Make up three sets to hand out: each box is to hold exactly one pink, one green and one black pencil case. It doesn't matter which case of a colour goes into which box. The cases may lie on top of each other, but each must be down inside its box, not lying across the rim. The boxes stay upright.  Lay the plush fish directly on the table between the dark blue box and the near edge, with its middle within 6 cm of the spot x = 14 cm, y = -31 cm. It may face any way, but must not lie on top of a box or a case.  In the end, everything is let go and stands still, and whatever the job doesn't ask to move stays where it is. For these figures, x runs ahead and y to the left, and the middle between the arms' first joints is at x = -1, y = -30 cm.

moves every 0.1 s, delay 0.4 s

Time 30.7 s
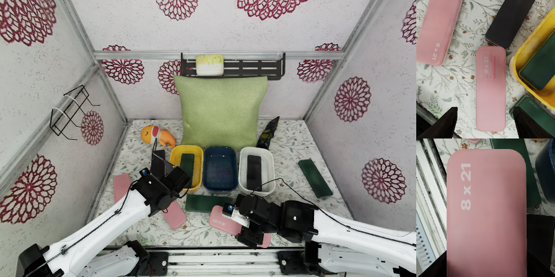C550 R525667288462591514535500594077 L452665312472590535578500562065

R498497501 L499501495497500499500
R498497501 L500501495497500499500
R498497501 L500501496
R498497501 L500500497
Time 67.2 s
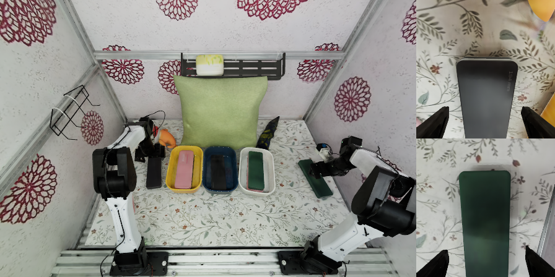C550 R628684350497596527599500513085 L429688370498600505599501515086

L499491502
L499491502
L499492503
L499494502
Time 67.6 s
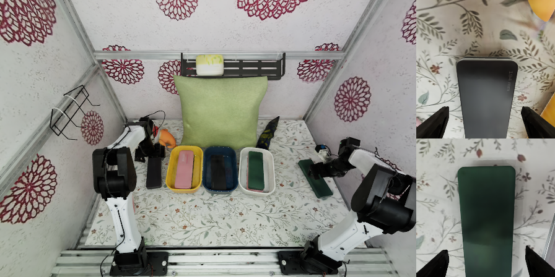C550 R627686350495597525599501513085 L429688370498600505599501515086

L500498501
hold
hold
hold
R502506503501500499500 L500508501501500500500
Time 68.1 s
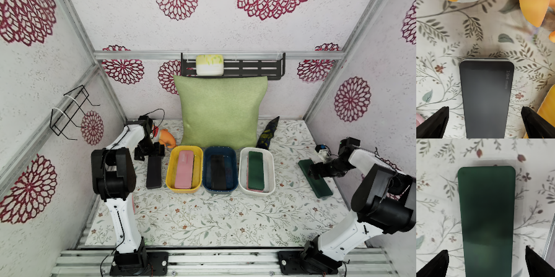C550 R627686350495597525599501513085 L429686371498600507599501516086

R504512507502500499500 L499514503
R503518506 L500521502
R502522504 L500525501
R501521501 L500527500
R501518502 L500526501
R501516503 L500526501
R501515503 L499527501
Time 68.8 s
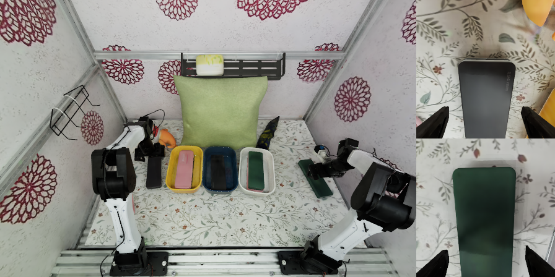C550 R628689351495597525599501513085 L429688370498600508599501516086

R501514502501500499500 L499528499498500500500
R500513501 L500527498
R500510499500500500473 L500525497496500500473
R498509496498500500473 L500524494495500500473
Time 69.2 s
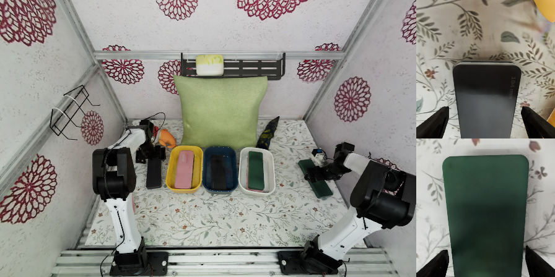C550 R628695350495597525599501513085 L429692370498600509599501516086

R497507493497500501485 L500519492494500500485
R495505490496500502489 L500516490493500500490
R494493488494500502489 L501503488493500500490
R493480486494500503489 L501491486492500500490
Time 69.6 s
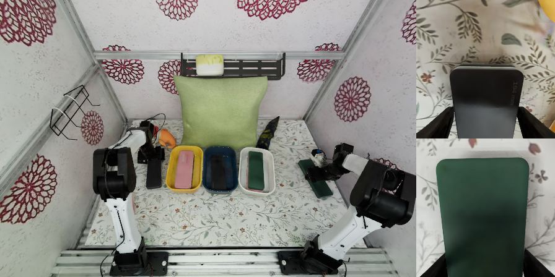C550 R628696351496596526599501513072 L429694371498599510599501516072

R494460487494500502490 L501471487492500500490
R496442491497500501490 L501453491494500500490
R498429496 L501443492496500500490
R499425497 L501440490496500500490
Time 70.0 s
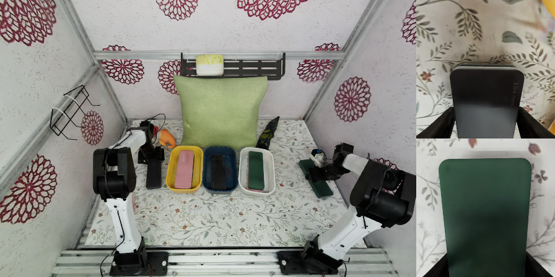C550 R628696351495597525599501513070 L429693370498600508599501516069

R500439498502500498490 L501451492498500500490
R500453499502500498490 L501464497499500500490
R499472497 L502483495
R499482496 L502496494497500499490
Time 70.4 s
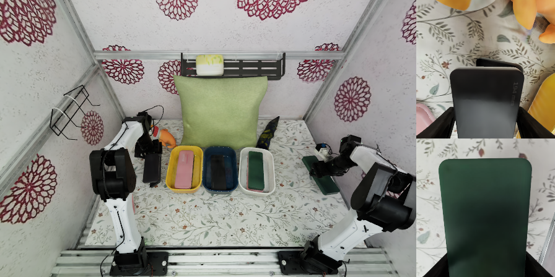C550 R628681350494597522599503513070 L429678371498600507599501516069

R499488497 L502505494496500499490
R500489498 L502507496496501499490
R501488500503500498490 L501506497497501500490
R501488501503500498490 L501506498
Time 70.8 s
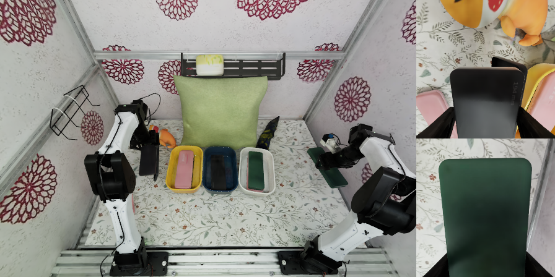C550 R628669351494597523599503513070 L428665372497599510599501517069

R501488501503500498490 L501506500
R501488501503500498490 L501506500
R502488502504500498490 L501506500
R502488502504500497490 L501506500
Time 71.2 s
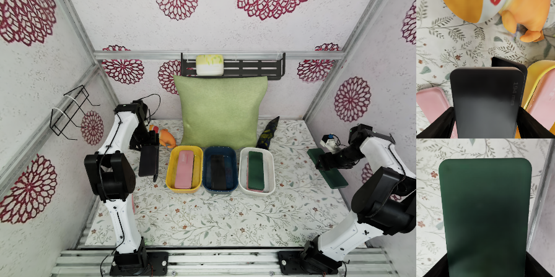C550 R628669350494597522599504513070 L428665370497600508599501517069

R502488502504500497490 L501506500
R502488502504500498490 L501506500
R502488502504500498490 L501506500
R502488502504500497490 L501506500
R502488502504500497490 L501506500
R488488503504500497490 L490506497
R474488504504501497490 L479506495
R450488505504502497490 L470506492
R436489505504504497490 L462505491
R427490506504507497490 L461502491
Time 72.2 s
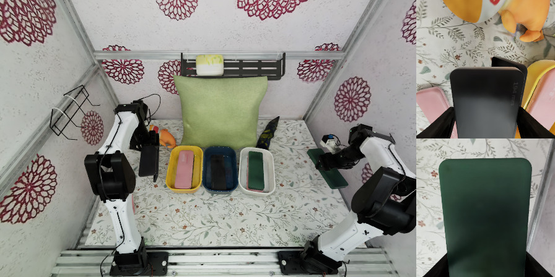C550 R627669350493597521599504513070 L429665370497600508599501516069

R426491507504509497490 L463500492
R426492509504512497490 L469504493
R427492509504513497490 L472509493502503500490
R427492509505514497490 L482516497502503500490
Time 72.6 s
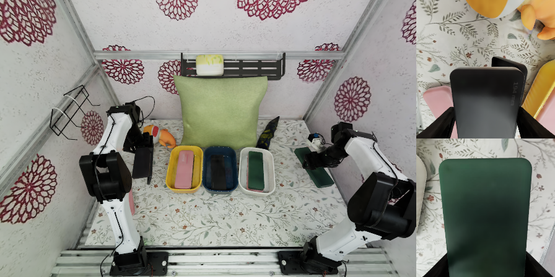C550 R609668351492597521598504517070 L420667368497600506598502518069

R427492510505514497490 L491519500503502500490
R427492514505515498490 L501516505505502500490
R427493516505515498490 L507513507506502500490
R427495513504515498490 L512506510506501500490
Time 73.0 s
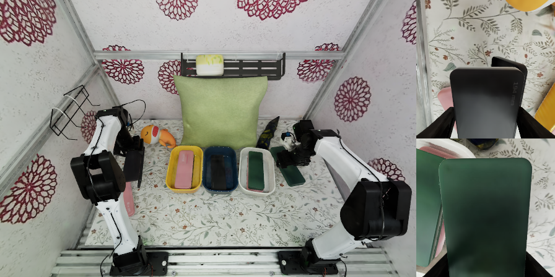C550 R580668352493598520599503517070 L410670365497600503598502518069

R427495512504514497490 L516502511506501500490
R427495511503514497490 L519500510506500500490
R428495511503513497490 L519502507505499500490
R437501509503513497490 L518503506504498500490
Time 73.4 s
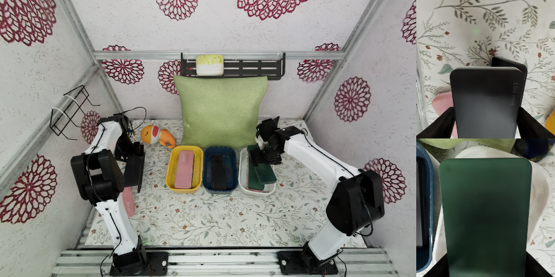C550 R552667354495597522599503512070 L410678363498600501599502517069

R446507507503512496490 L517504506504498500490
R471516504502510496490 L516505506504498500490
R491522504502509496490 L515507505504498500490
R504530506504507497490 L513508506504498500490
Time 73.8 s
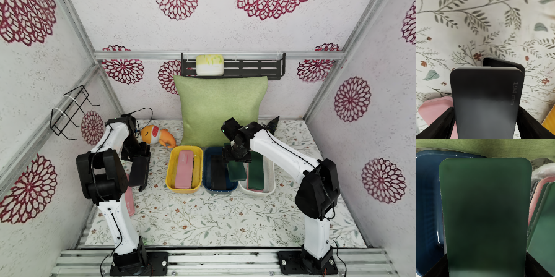C550 R523667357495597523600503506070 L416680365498600503599502514069

R504536512506506498490 L512510506504498500490
R502538513507504499490 L511511506504498500490
R500533516508503501490 L510514505503498500490
R501530515508503500490 L508516505503498500490
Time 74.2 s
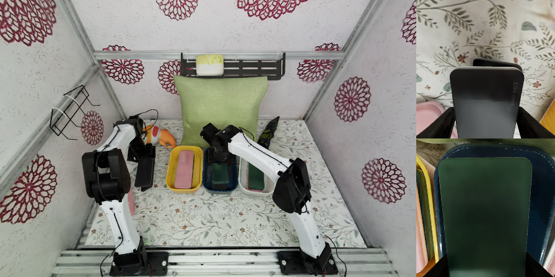C550 R510674356498598521600502501070 L422684366498600504599502514069

R502528513507503499490 L507518505503498500490
R502516512506503499517 L505521504
R504510509504502498517 L505523504
R505493506503502498513 L503518504
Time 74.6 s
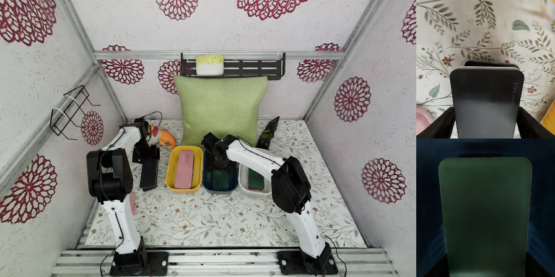C550 R511687355500598520600500499070 L426687367498600505599501514069

R505476506503502498500 L501514504
R509452505504502498500 L500511502500499500518
R512431505504502499500 L500511501499499500518
R538434496505501498500 L500513500499499500513
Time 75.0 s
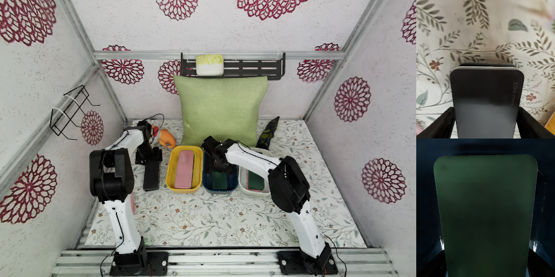C550 R511691357499597522600501498085 L428691367498600507599501515069

R564440487506501498500 L500515500
R587456479507500497500 L500516499
R591469482509499498500 L500518498
R586479486511497499500 L500518498
